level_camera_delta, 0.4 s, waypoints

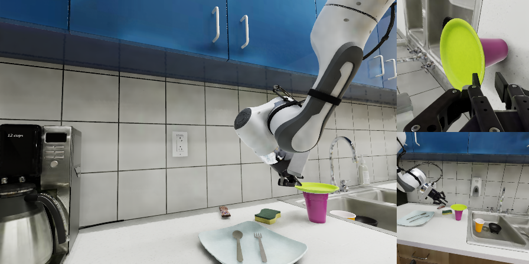R 351 118 704, 67 59 46, -47 81 -34, 26. Camera 417, 0 -8 100, 100 2 0

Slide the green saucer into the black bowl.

R538537528500499500500
